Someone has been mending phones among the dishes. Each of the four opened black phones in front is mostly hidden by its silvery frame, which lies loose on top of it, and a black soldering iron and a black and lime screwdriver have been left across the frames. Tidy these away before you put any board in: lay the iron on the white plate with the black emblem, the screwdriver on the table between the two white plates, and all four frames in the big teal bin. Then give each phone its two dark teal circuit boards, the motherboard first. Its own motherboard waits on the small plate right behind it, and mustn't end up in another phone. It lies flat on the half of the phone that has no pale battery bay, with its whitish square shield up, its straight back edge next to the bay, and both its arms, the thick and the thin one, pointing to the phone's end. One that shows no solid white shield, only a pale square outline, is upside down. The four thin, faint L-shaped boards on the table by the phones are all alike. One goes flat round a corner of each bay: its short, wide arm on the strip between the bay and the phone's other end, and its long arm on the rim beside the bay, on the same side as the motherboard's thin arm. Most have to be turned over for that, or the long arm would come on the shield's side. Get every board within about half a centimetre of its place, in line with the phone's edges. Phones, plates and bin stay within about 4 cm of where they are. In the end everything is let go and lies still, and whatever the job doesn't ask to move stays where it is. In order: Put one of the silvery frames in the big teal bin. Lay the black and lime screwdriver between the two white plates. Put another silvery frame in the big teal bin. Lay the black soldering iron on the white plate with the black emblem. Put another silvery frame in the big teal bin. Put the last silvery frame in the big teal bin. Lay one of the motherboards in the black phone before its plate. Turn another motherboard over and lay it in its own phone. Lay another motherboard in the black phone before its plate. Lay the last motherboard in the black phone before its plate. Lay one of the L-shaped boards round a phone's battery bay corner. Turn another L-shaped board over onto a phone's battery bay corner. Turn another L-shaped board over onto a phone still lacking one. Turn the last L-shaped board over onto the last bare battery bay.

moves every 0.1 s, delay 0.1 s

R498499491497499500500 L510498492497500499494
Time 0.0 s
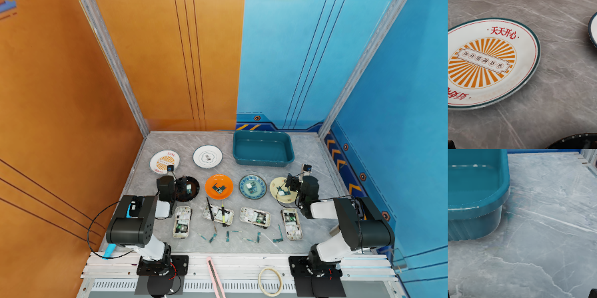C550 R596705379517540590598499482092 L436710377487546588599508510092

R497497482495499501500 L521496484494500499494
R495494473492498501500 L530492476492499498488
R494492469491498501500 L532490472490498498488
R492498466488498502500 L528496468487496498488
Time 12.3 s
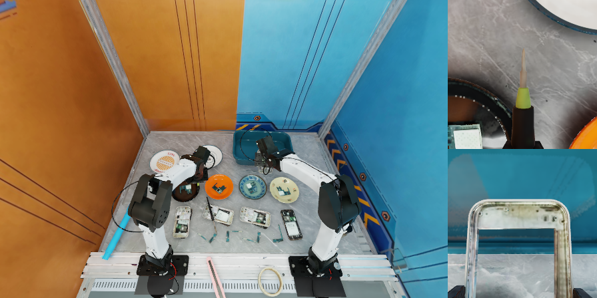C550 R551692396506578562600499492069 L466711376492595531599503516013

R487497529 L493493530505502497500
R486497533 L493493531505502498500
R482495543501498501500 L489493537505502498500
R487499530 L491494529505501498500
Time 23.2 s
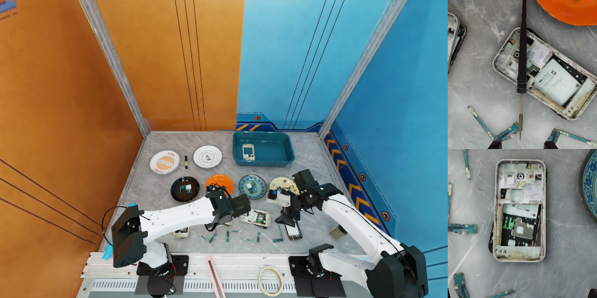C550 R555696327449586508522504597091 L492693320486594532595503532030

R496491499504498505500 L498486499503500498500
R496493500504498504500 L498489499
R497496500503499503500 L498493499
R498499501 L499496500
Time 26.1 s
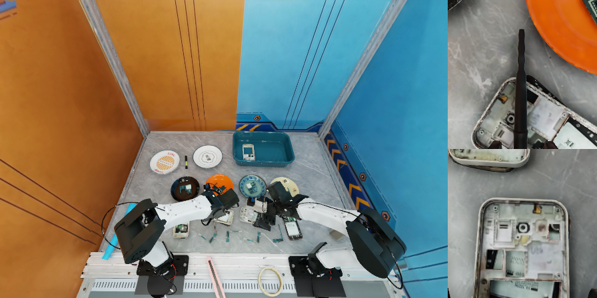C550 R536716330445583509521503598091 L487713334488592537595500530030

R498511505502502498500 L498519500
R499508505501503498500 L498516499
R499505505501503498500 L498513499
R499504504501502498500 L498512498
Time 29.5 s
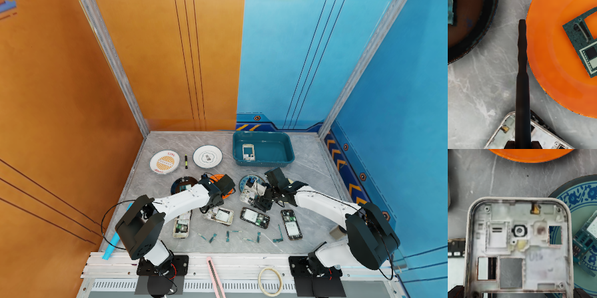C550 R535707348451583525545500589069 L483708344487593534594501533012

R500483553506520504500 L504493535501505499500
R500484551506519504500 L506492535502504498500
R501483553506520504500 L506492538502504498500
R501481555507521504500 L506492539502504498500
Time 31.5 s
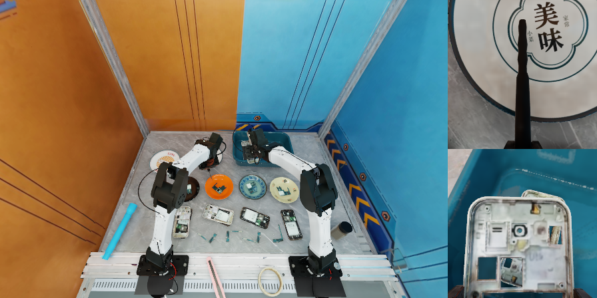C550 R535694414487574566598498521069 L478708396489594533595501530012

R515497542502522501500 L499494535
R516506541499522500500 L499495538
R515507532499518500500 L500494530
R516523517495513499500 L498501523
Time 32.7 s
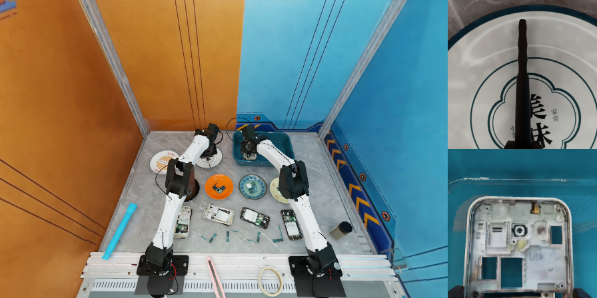C550 R538712429505582558600498495069 L476714416489595531596502528012

R504510505498501501500 L503504511504501499500
R505508505 L503505511503501499500
R505507506499502501500 L503505511503501499500
R505508506 L503505510503501499500
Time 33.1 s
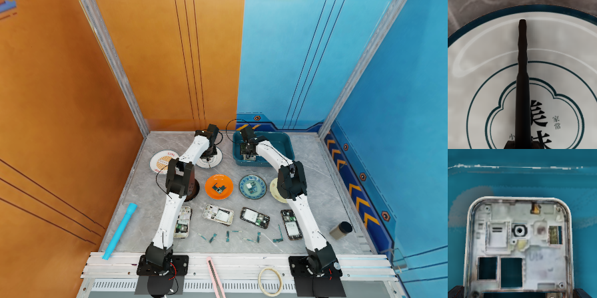C550 R538716429504583555600498495069 L475716417489594531596502528012

R505509506498502501500 L503503510503501499500
R506507505 L503503510503501499500
R506503505 L503503509503501499500
R507502504 L503503508
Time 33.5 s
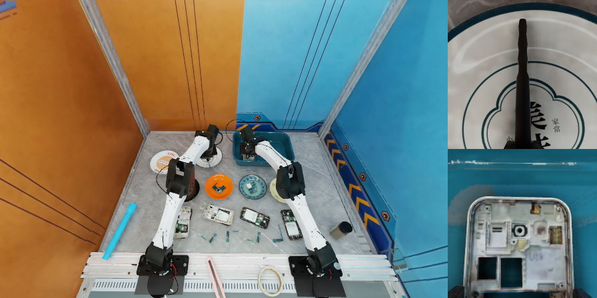C550 R538717430504584554600499494069 L476717417489594532596501528012

R507502504 L502503508
R506502504 L502503507
R506502504 L502503507
R505502503 L502503505
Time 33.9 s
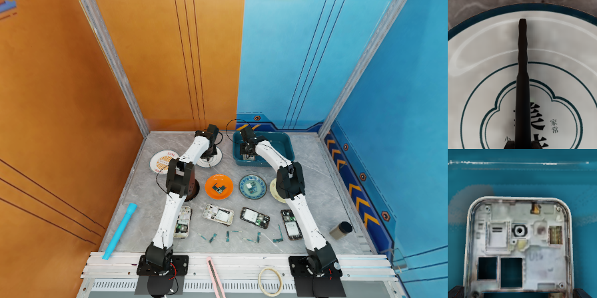C550 R538717430504584554600499494069 L476717418490594533596501528012

R504502502 L502502504
R502502501 L501501502
hold
hold
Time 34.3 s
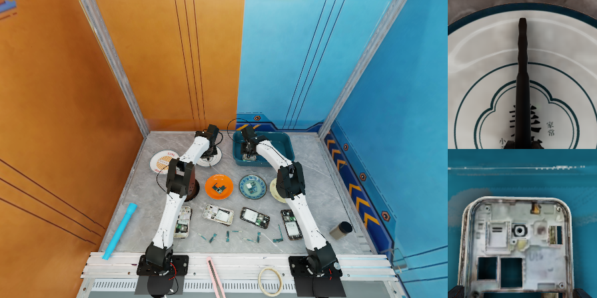C550 R539717431504584554600499493069 L476718419490593534596500528012

hold
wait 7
R500501499500500500514 L500500499499500500519
R500501499500500500509 L500500499499500500519
R500501499500500500505 L500499499500500501512
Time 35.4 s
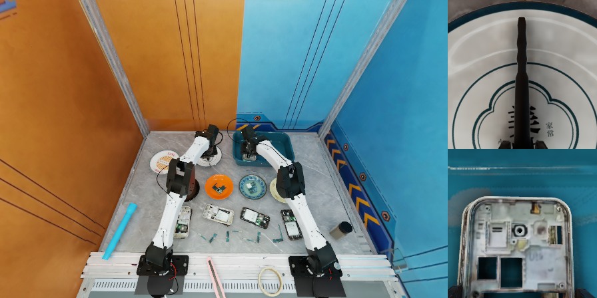C550 R539718431505584554600499493076 L476719419491594534596500527023

L499495499
L499494500
R498496502 L499494500
R498496502 L499494500
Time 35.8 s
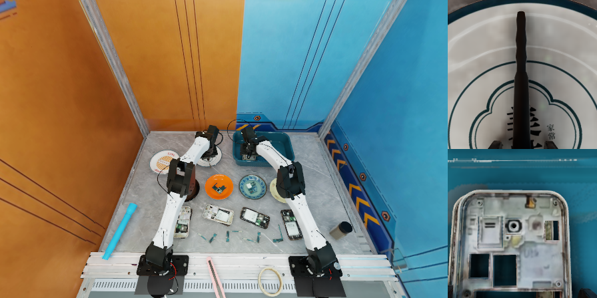C550 R540719430505585553600499493078 L476719419491594533596500527029

R499486501503499501500 L500489498
R499477500505499500500 L500484497
R500455498509499500500 L501471491
R501433497512499499500 L501457486
R502420498515499499500 L500454477502501500500
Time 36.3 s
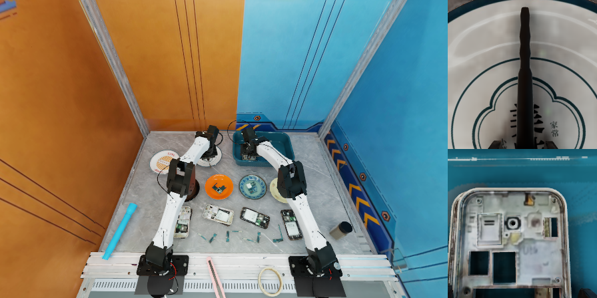C550 R540718429505585553600499493078 L476719418490594531596501527029

R501425505516500500500 L499459483504501499500
R500427504516499500500 L499466479504501499500
R500433502515499499500 L501472480505502499500
R500448499511499498500 L502482484504502499500
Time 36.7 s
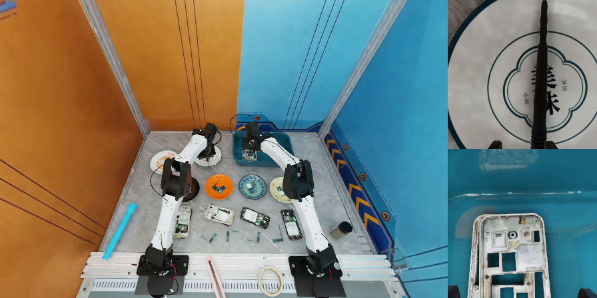C550 R541703429504579561600500492078 L473710410489595530596502527029

R502445492511496498500 L503480481506503499540
R504442485511493499500 L502479477508503498540
R505442483511493499500 L501480475508503498540
R503439482512490501500 L501476475509503498523
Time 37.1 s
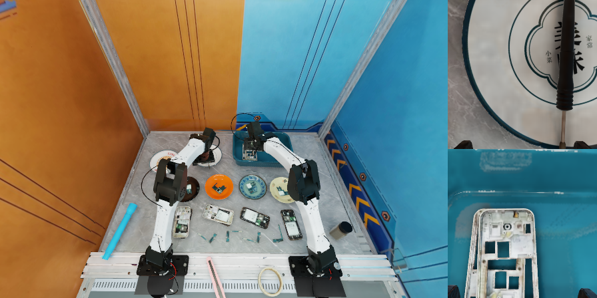C550 R543697424505578562600498495078 L471709399489596527597504526074

R501444480511487502500 L502476477510504497513
R501456479508487502500 L501481477508504498500
R497460475507484502500 L501482475508504498500
R495463470507482502500 L501482473508504498500
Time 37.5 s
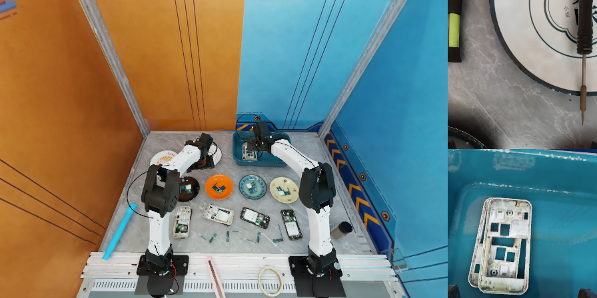C550 R544688416498576565600498506078 L469706388490595530597503523091

R495467471506483501500 L501485474507503498500
R491467470507482502500 L500484475507503498500
R486469469507481502500 L500485475507503498500
R485475467506481501500 L499487473506503499500
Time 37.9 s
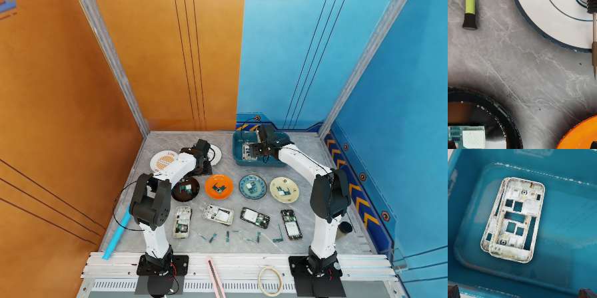C550 R544686404488577563598499520078 L467703377492594533598502521091

R482478466505480501515 L499487472505504499500
R476481464505479501515 L499487472506504499500
R474484463504479501508 L498489471505503499500
R473485462504479501500 L497490470505503499500
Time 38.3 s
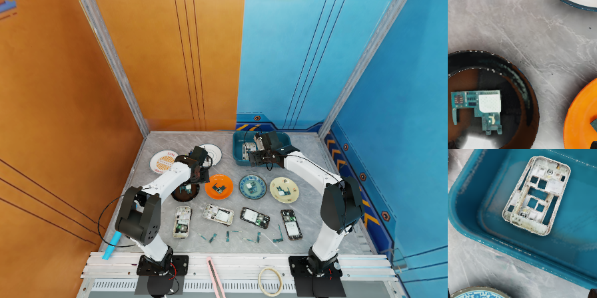C550 R541686392478578558593499536091 L465701366493594534598501518091

R474486462504479501500 L497490469505503499500
R475487462504479501500 L496492469504503500500
R475487462504479501500 L496492467503503500500
R475488461504479501500 L495493466502503500500
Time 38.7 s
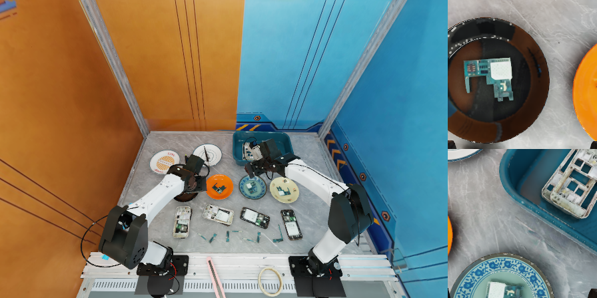C550 R535688380469580551585499553091 L463698355495592538599499515091

R476489462504480501500 L493495464
R476490461503479501500 L493495463501502501500
R477491460503479501500 L492496462
R478492460502480501500 L492497462500501501500
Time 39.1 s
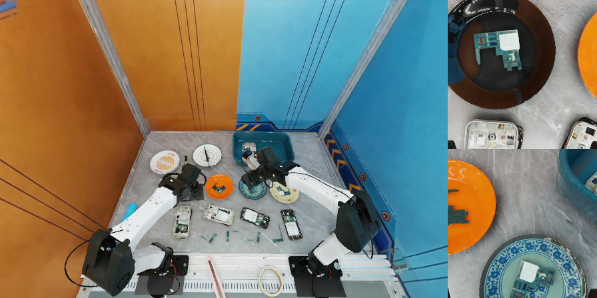C550 R529689367461581544574499568091 L462695344497591540599499511091

R478494458502480501500 L491498462500501501500
R478494457501479501500 L491498461
R480496457500480500500 L490499461499500501500
R480496456500480500500 L490499461499500501500
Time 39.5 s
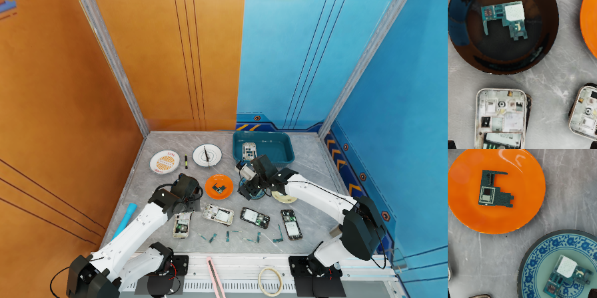C550 R522691355455582535560499580091 L460693333499591542600498507091

R482497456500480500500 L489500461
R484498457499481500500 L489501463498499502500
R489495469500485500500 L490502473498498502500
R490495473500487500500 L489503477498497503500
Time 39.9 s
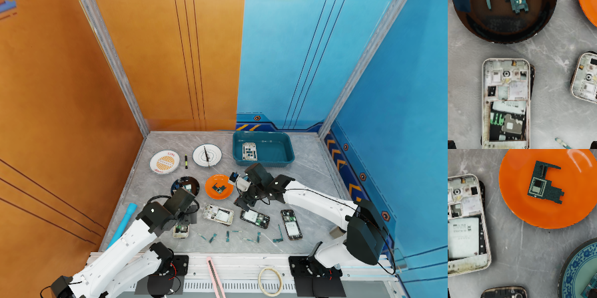C550 R516693343451583525545500589091 L458691321502590544600497503091

R492495475500489501500 L490503480498497503500
R492495475500489501500 L492503481499498502500
R493495477500490501500 L492502484500497502500
R494493481500491501500 L492502487500496502500
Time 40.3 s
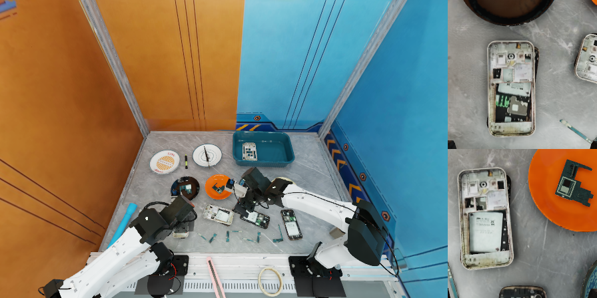C550 R514694337450584519537500593091 L457690315502590543600498501091

R495493483500492501500 L492502489499496502500
R496493483500492501500 L492501491500496501500
R496493484500493501500 L493501492500497501500
R496493484500493501500 L495500492
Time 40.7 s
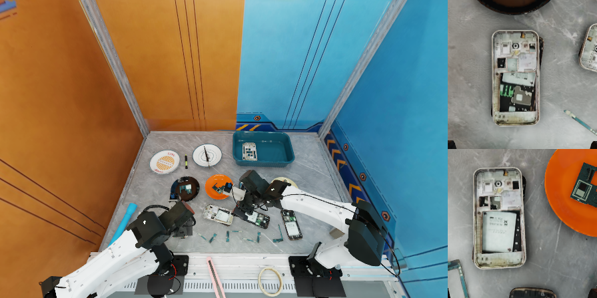C550 R512695334449585517532501595091 L456690312501590543600498502091

R497494485500493501500 L495501493
R499494488500494501500 L496500495
R500493490500495501500 L496500498501497501500
R500493491500496501500 L496500500501497500500
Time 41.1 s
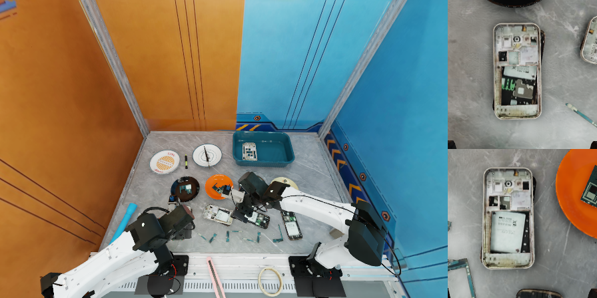C550 R511695332449585515529501596091 L455691310500591542600499502091

R500493492500496501500 L497500500
R500492492500496502500 L497500500
R500492492501496502500 L498500500
R500493493501497502500 L498500501
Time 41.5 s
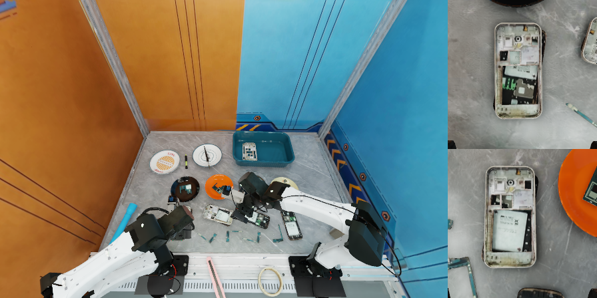C550 R511695331449585514528501596091 L455690310500590543600498503091

R500495496
R500499498
hold
hold
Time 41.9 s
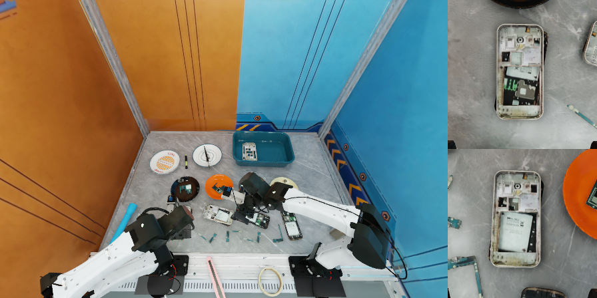C550 R511693329447584513526501597091 L454690310500590543600498504091

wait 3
R494505502 L500507504502500501500
R488510503 L499513509505500501500
R477520505 L500522517509500500500
R468529509 L502525526514501499500
R468527511 L505521528514502498500
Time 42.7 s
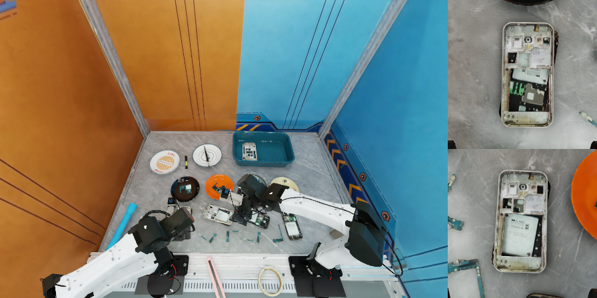C550 R508697328448585511523502597091 L452697311496589545600502506091

R465524514502503502500 L507521531516503498500
R463519517503503503500 L509519534518503497500
R461517518504503504500 L509520533518503497500
R468510517504504504500 L510510528515503497500
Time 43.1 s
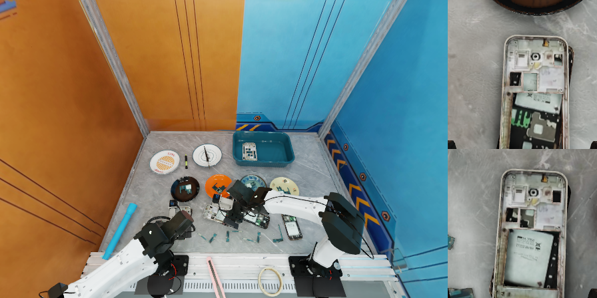C550 R500708328450586508522504598091 L451708317494584554600503507091

R476509515504504504500 L512505524513503496500
R481508515504504504500 L512504520511503496500
R483511514504504504500 L509507516509502497500
R485512512503504503500 L508506514507502497500
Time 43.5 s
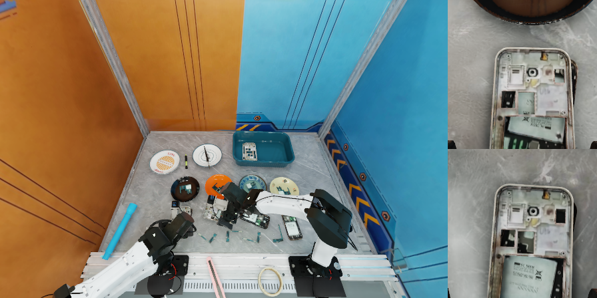C550 R496713330449586509522503597091 L451714321495580560600502505091

R487512510503503503500 L508503514507502497500
R490512509502503502500 L507501513507502497500
R492513509502503501500 L507502511506502498500
R494514507501503500500 L507502510505502498500
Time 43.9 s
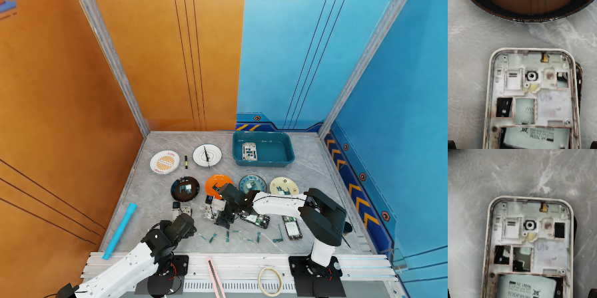C550 R493715331447584510522502597091 L452718323496578562600501505091

R495515507501503500500 L507502510505501498500
R495514506501503500500 L506501509505501498500
R496511506501503500500 L506499508504501498500
R497509505501503500500 L506496508504501498500
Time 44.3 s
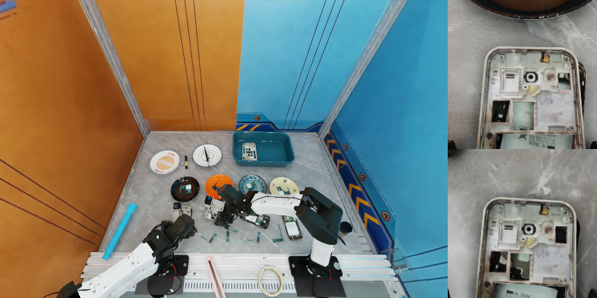C550 R492717332447584511522502597091 L452720323496577564600501505091

R497508505501503500500 L506495508504502498500
R498508505501503500500 L505495507503501498500
R498507505501503500500 L505496506503501499500
R499508505501503499500 L504496505502501499500
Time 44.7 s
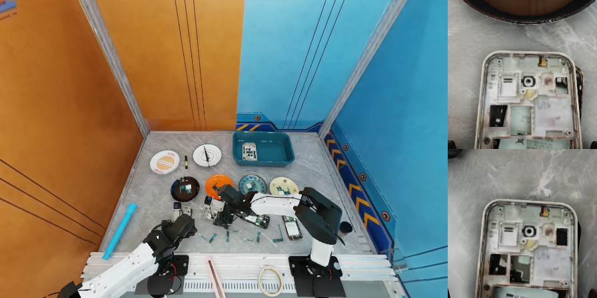C550 R492718332447584511522502597091 L452720324497576565600500505091

R499507504500503499500 L503497503
R499504503 L502498502
R499500503 L502498501
R498498502
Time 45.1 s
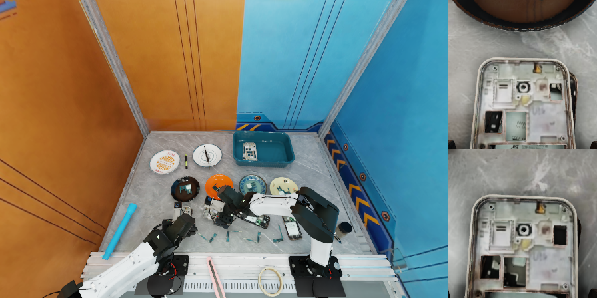C550 R492720333448585512525501597091 L453719325498575566600500504091

R498498501
R498498501
R499498501
R498498501
R499498501
R499498501
R499498501
R499498501
R499498500
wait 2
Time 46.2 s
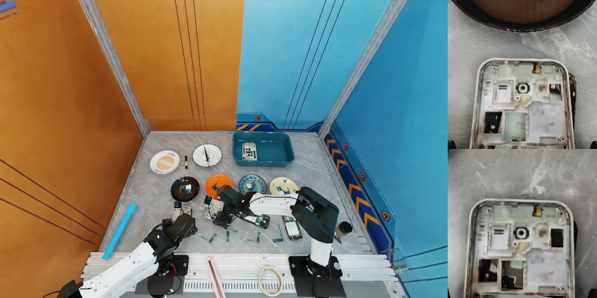C550 R491719333448584513525501597091 L453719325498575566600500504091

hold
hold
hold
R500500500500500500470 L499501499500500500470
R500500500500500500470 L499501499500500500470
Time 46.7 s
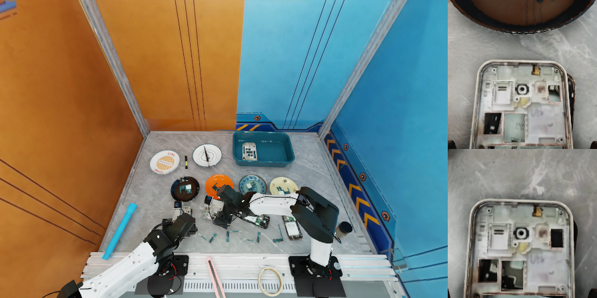C550 R491719333448584513525501597085 L453719325498575566600499504084

R500500500500500500484 L499501499500500500484
R500500500500500500494 L499501500500500500494
R500500500500500500494 L499501500500500500494
R500500500500500500494 L500501499500500500494
R500500500500500500504 L500501499500501500504
hold
